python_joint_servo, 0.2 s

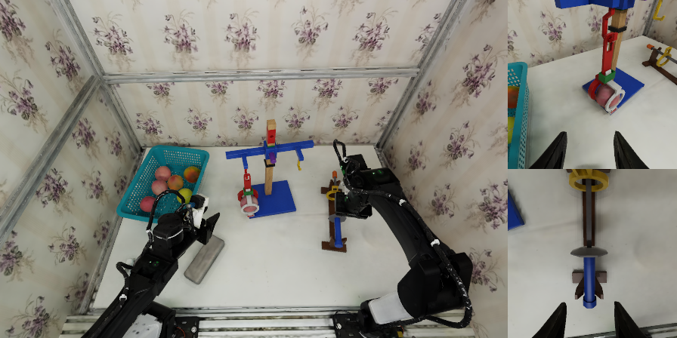R joints 8 88 80 -73 4 19, 297 -268 174, 19 -4 -98, -17 -99 1, 44. L joints -20 48 28 0 10 3, 290 166 203, 81 -48 -35, -51 -86 0, 45. Camera -113 27 923, 63 0 -78, -2 -100 -1
right.servo_j([0.147, 1.536, 1.395, -1.269, 0.069, 0.326])
right.gripper.move(0.044)
left.servo_j([-0.350, 0.843, 0.493, -0.005, 0.175, 0.051])
left.gripper.move(0.045)

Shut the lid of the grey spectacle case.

finish()
